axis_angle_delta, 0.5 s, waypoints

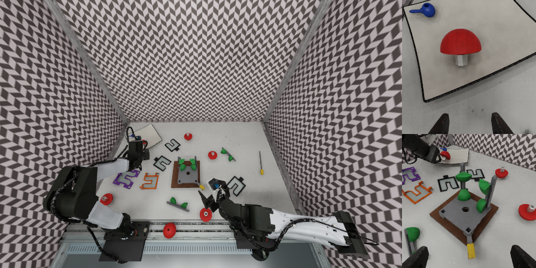R 150 -80 186, 74 57 -36, 62 -79 2, 81. L 405 328 70, 68 26 -68, 23 -96 -13, 41. Camera -45 -55 799, 63 1 -77, 0 -100 -1

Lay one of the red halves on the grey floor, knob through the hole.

right gripper: 8.0
left position: 2.7 1.5 0.0; rotation: -0.49 -0.86 -0.15 4.6; gripper: 4.0
